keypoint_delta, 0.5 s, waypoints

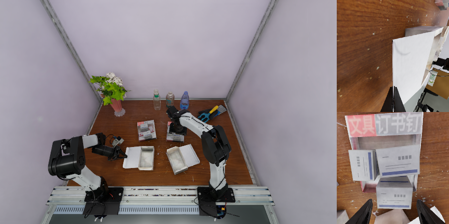R 63 797 473, 1 98 17, 99 2 -14, 66. L -277 841 326, 77 64 -2, 64 -77 1, 1. Camera 889, 0 77 64, 100 0 0

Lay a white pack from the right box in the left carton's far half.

R498515503508503496499500496 L500500500497503500503496500
